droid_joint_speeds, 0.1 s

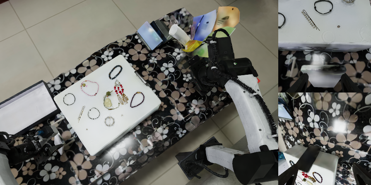R joints -27 80 74 -63 -12 61, 295 -337 185, 41 4 -91, -91 -7 -41, 94. L joints 17 122 104 -84 41 107, 386 234 121, 4 -68 -74, -100 -8 2, 56. Camera 162 6 837, 28 -19 -94, -55 -83 1

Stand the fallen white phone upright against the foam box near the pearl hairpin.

[0.00, 0.00, 0.00, 0.00, 0.00, 0.00, 0.00, -0.04, 0.11, -0.01, -0.03, 0.28, 0.14, 0.84]
